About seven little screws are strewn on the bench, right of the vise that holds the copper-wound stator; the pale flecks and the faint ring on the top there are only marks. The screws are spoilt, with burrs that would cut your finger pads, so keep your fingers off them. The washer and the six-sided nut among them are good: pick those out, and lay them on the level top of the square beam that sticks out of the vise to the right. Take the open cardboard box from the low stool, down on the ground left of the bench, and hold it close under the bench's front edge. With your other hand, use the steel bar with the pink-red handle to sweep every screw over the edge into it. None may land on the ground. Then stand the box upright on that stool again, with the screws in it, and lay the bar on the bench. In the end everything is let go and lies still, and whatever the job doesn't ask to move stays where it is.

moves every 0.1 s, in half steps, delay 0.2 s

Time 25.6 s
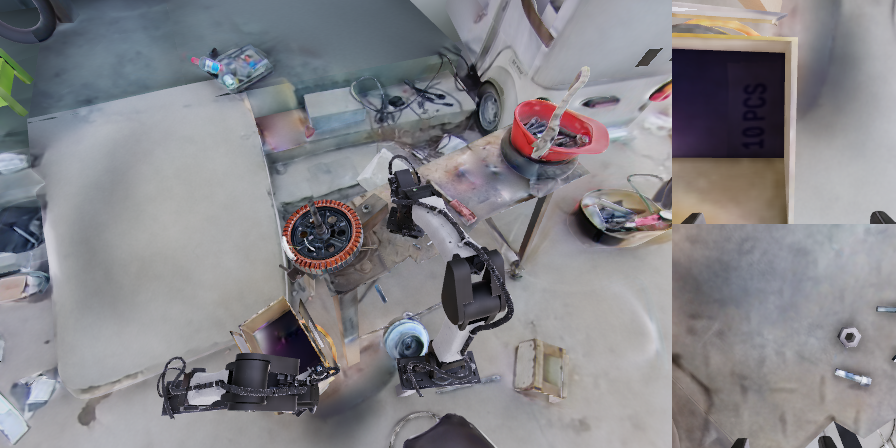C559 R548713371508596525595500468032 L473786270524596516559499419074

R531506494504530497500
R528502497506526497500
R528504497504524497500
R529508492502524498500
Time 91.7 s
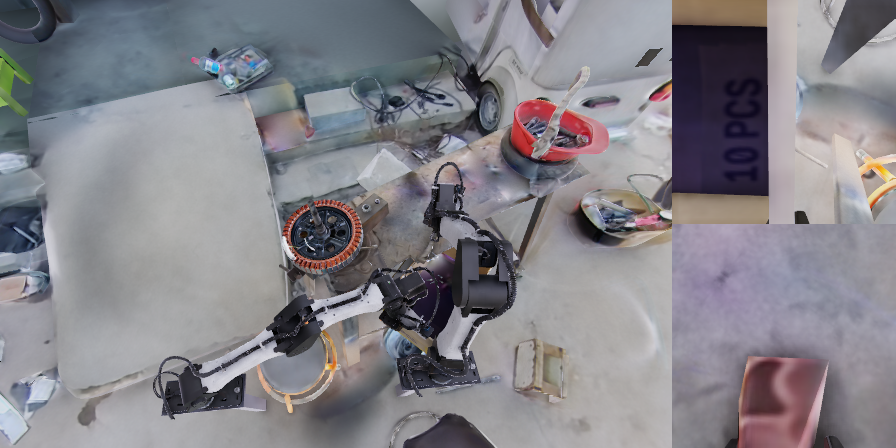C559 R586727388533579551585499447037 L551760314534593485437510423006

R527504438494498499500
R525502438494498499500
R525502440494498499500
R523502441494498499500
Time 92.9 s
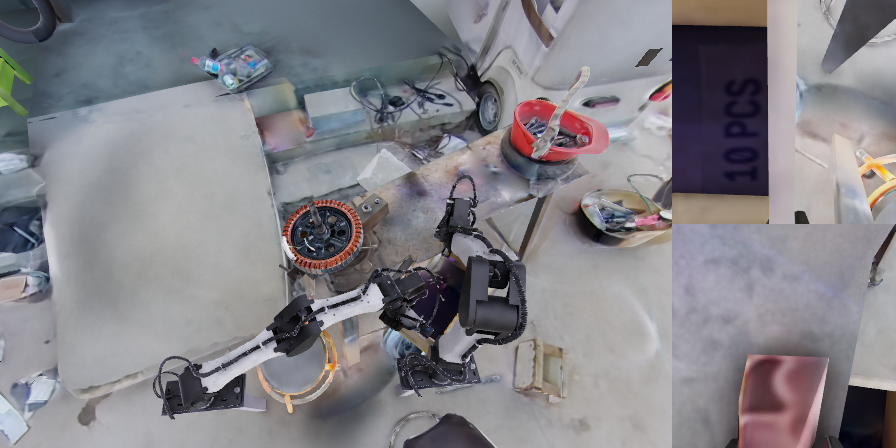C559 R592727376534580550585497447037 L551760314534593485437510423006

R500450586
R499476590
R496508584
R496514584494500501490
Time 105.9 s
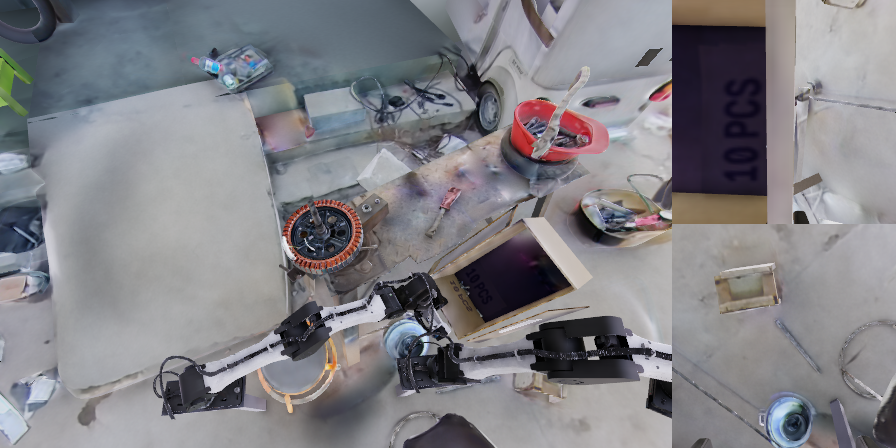C559 R678710264527596497455510411065 L585749330582555515447583482006

R498508498 L510396510497492482495
R498508500 L505408507493492485495
R498506500 L503416504491494487495
R500506500 L498422500490494490495
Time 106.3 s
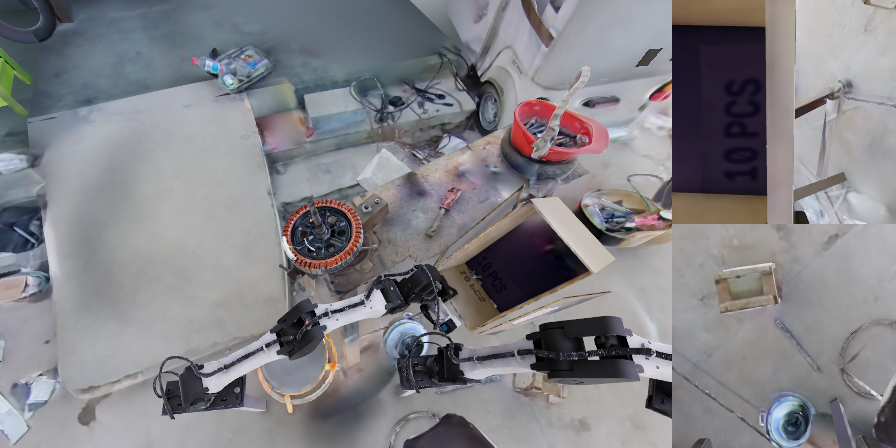C559 R677710264527596497455510411065 L587731331586548517455587482006

R500504498 L497424496490494492495
L495422495490494492495
L495418493492494491495
L494418491492492491495
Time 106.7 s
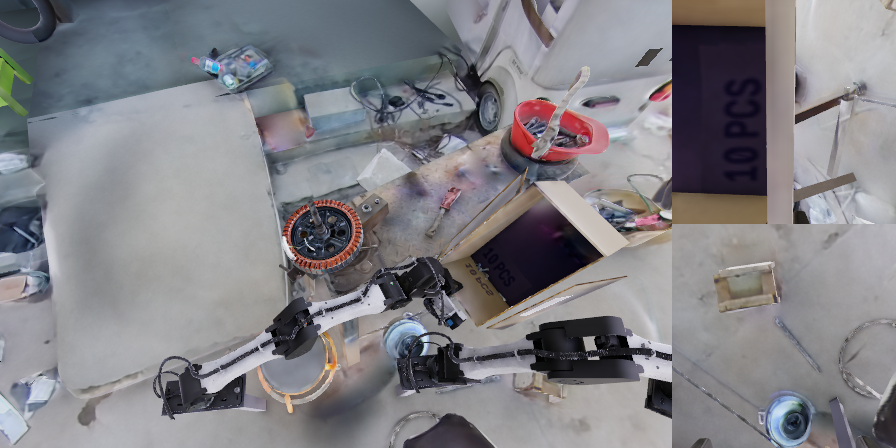C559 R677710264527596497455510411065 L586719331587546518458588479006

L492418489492490491495
L488416490493488493495
L484420493493484495495
L484440499495484497495
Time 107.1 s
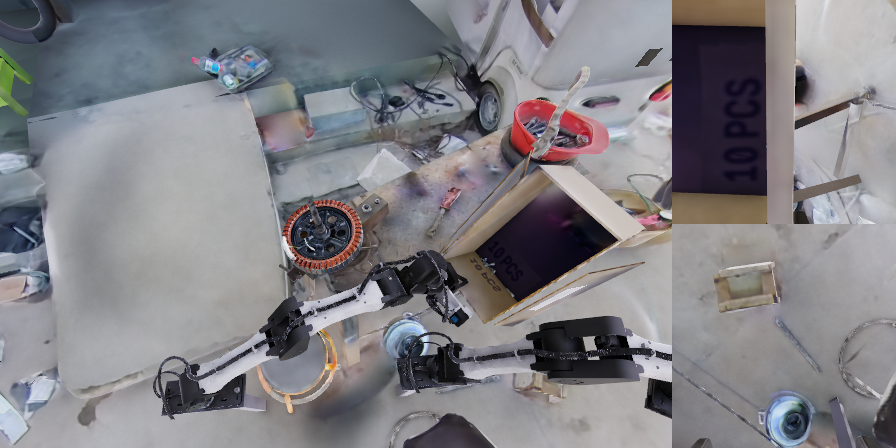C559 R677710264527596497455510411065 L585705328588543518461589477006

L481454506496480499495
L480468512496478499495
L478480514494478501495
L481490516494478503495
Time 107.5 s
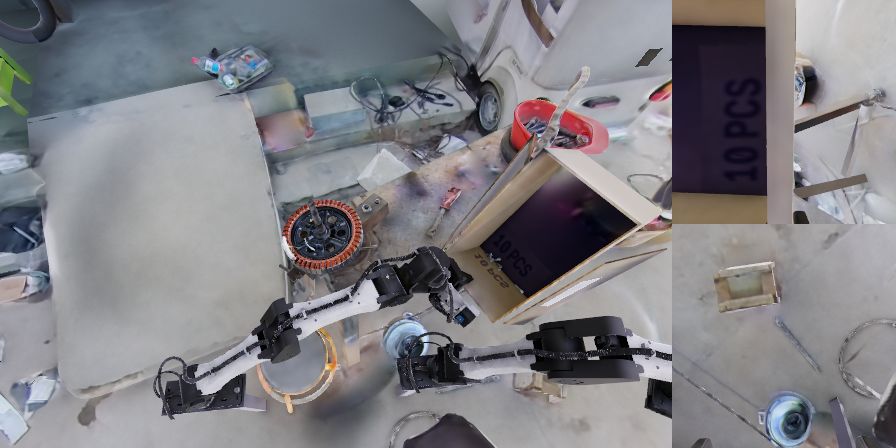C559 R677710264527596497455510411065 L583692325589542520464590474006

L485496517496480503495
L489498516498482500495
L490498514498484500495
L492494512498486500495
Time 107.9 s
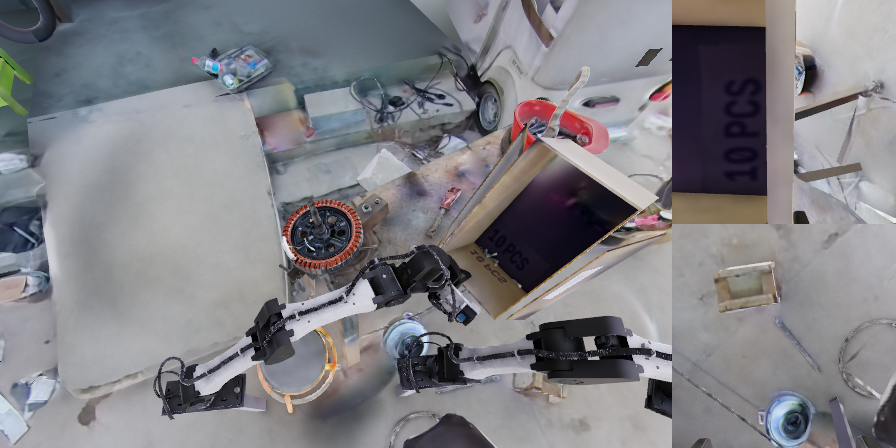C559 R677710264527596497455510411065 L580689326587543525464589471006

L492488512500486498495
L492484512500486498495
L494482513501486496495
L497482517503488493495
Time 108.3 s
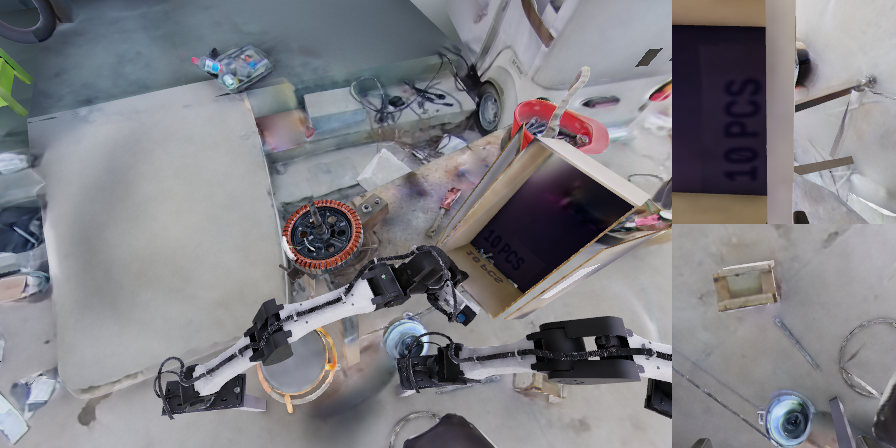C559 R677711264526596497455510411065 L578689325585546526462587469006

L499486518503488493495
L501490518503488493495
L503496518501488496495
L503500518501490496495
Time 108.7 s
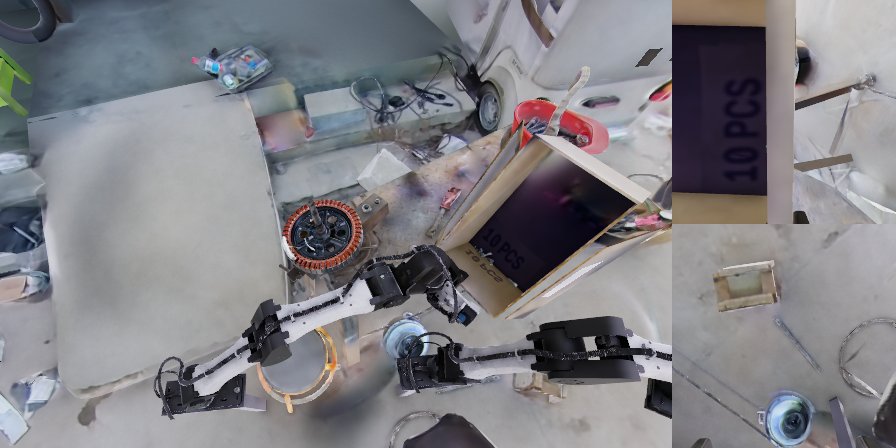C559 R677711264526596497455510411065 L578687325585546526463587469006

L503498516501490496495
L505498513503494493495
L506496511503496493495
L507494507503498493495
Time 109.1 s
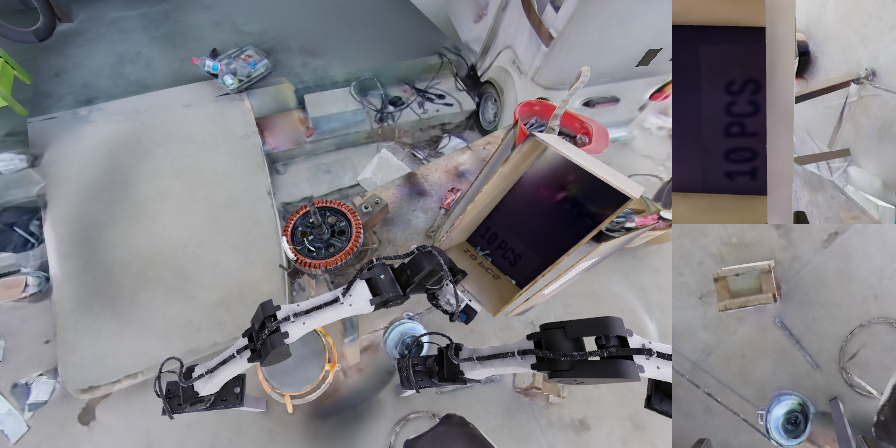C559 R677711264526596497455510411065 L577687326583546530463587467006

L509486506504500491495
L511484504504500491495
L511484504504502491495
L511484504504502491495
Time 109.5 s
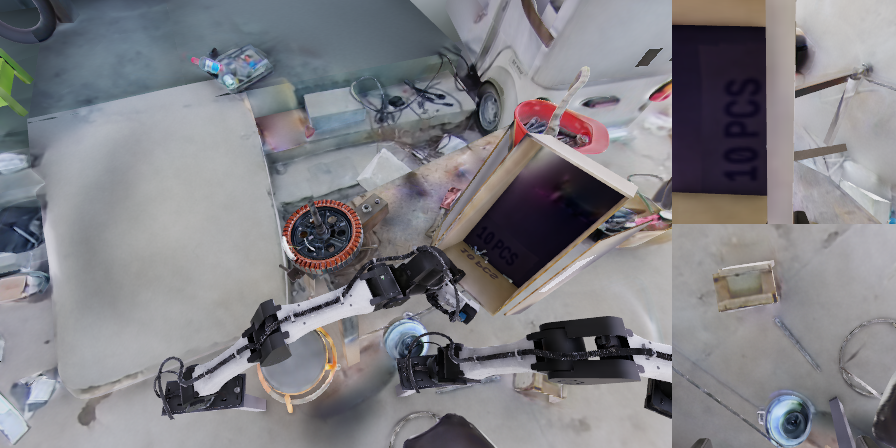C559 R677711264526596497455510411065 L577689326583547530463586466006

L479448498503488493495
L449412489500474498495
L417384473498462500495
L401354460497458496495
L425370472502468489495
L436390474504472489495
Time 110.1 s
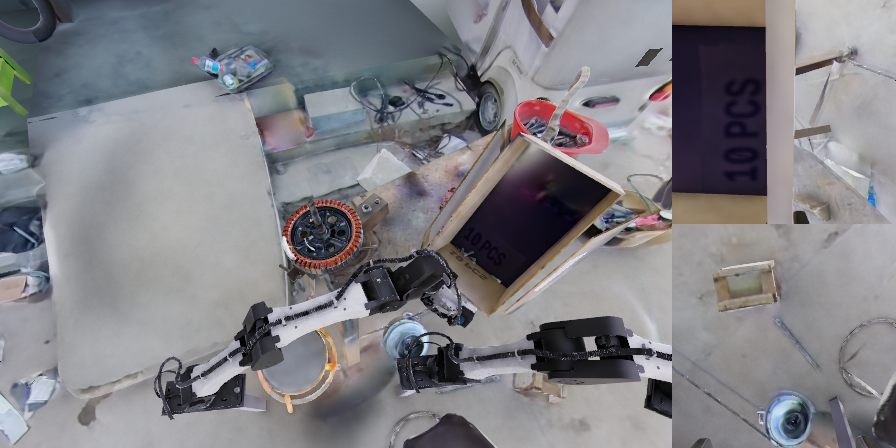C559 R677711264526596497455510411065 L567683322574555538460582459006

L443426478503472493495
L436464476498470502495
L450498481496476509495
L446508474494478513495
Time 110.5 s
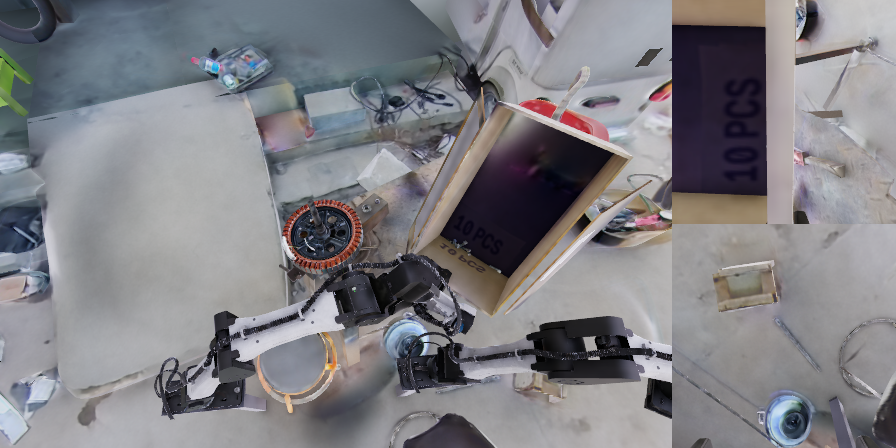C559 R677711264526596497455510411065 L558662315575548546472586457006

L441506469496478513495
L431498458496476513495
L441490469500478508495
L443482466501478504495
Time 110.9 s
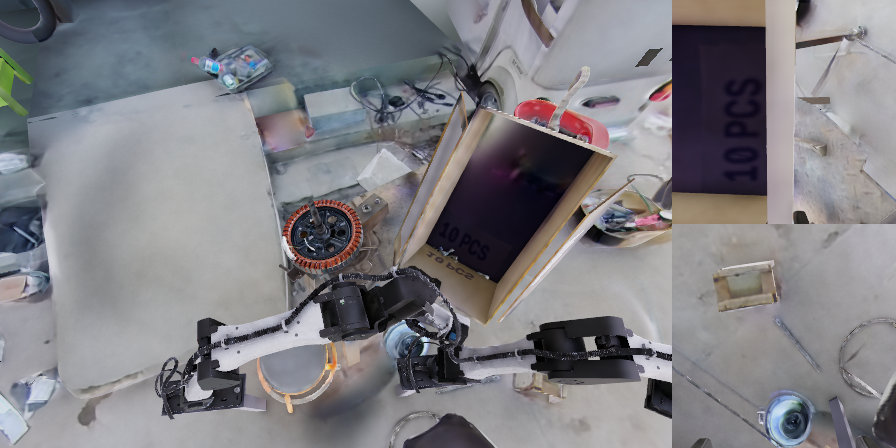C559 R677711264526596497455510411065 L550662307569554548469582452006

L441484467503478504495
L431492460501476506495
L442502475502478510495
L443512470502478512495
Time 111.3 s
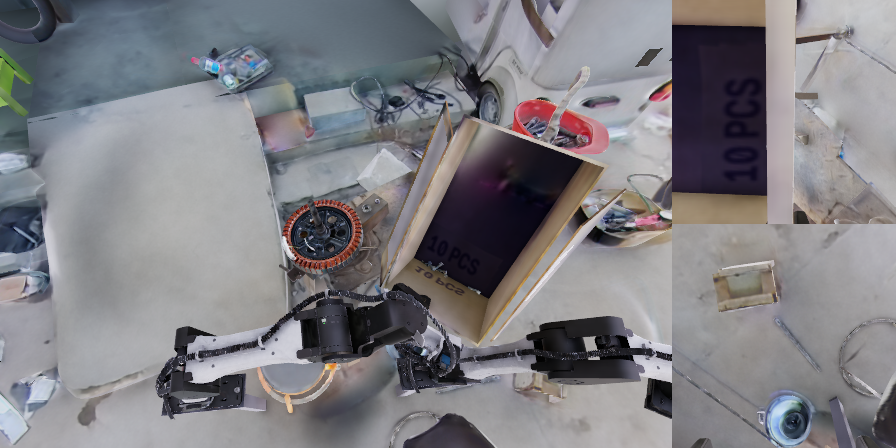C559 R677711264526596497455510411065 L543657297568555548472581448006

L445522468503478514495
L437530459503476516495
L444532472505480517495
L443534470505480517495
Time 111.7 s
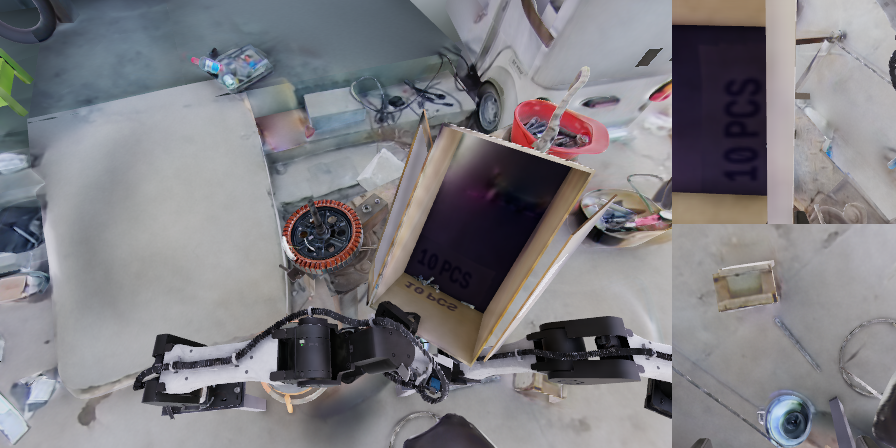C559 R677711264526596497455510411065 L536654287568556547474579444006

L439538471507478517495
L432544466508476519495
L440542483510476518495
L444550482510476520495
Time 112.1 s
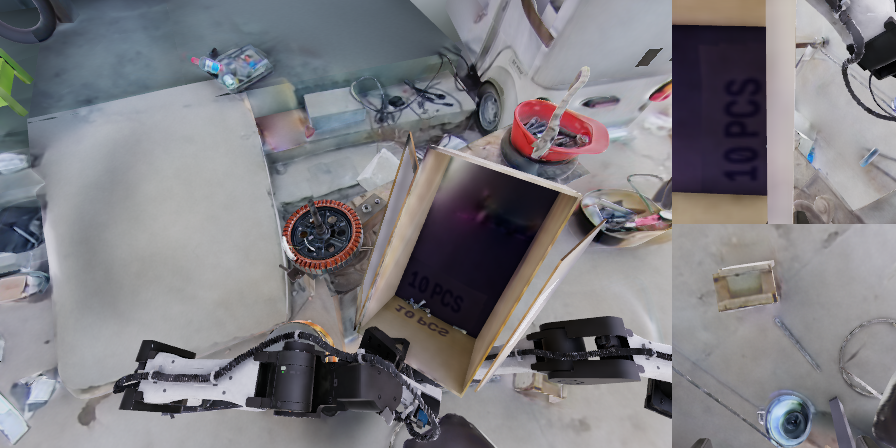C559 R677711264526596497455510411065 L530655276568559544474575440006

L445558480512476520495
L438570475515474524495
L445564488517476525495
L447570490519478525495
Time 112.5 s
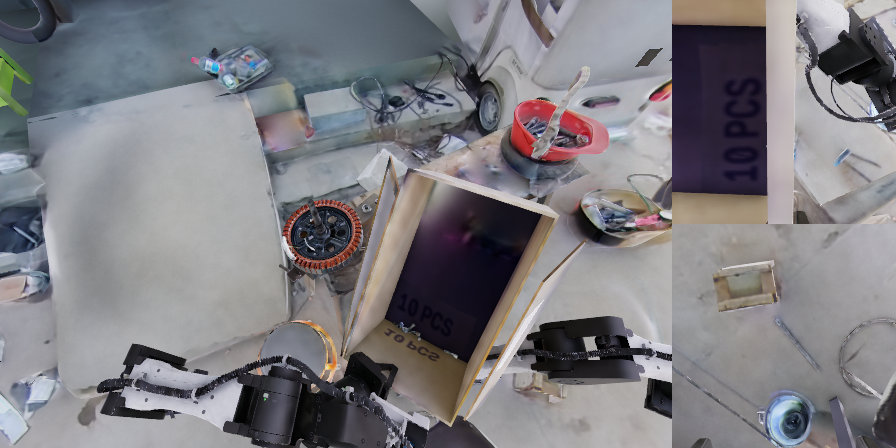C559 R677711264526596497455510411065 L525658265567562541475571435006

L447574492521476524495
L442584487523474524495
L450572504525474524495
L449574502527476523495
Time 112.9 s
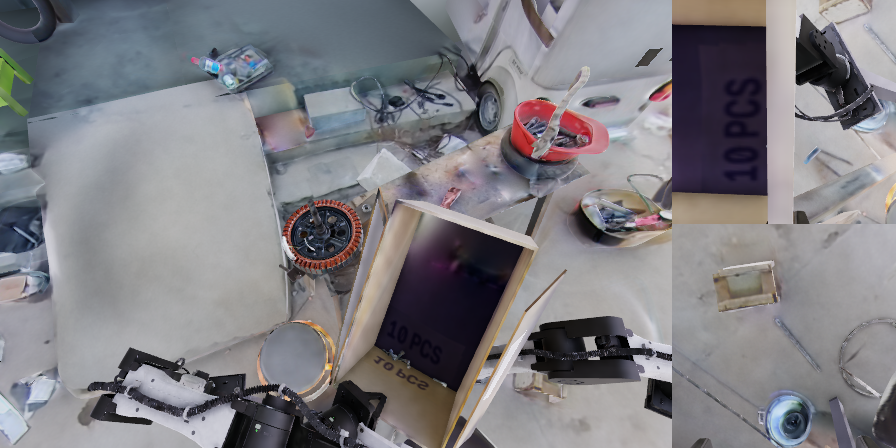C559 R677711264526596497455510411065 L520664254566566537474566429006

L446576504529476525495
L441586499531476525495
L446576515536478526495
L442580515539478525495
